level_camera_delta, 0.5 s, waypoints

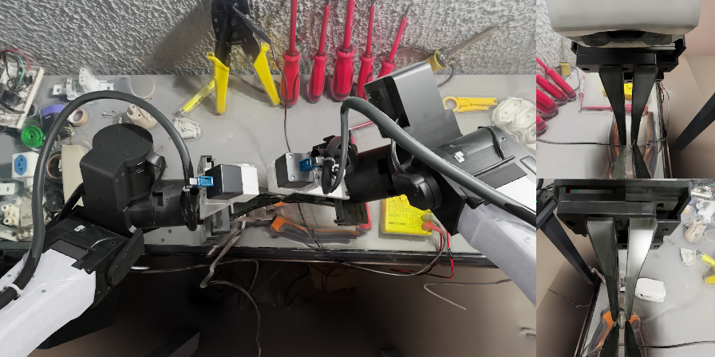R 3 489 82, -81 58 -9, -10 2 100, 4. L -23 481 80, 95 31 9, 10 -2 -99, 4. Camera 609, -5 98 21, 100 5 0

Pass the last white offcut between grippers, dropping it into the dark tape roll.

R500500500499500500512 L500500500500500500496
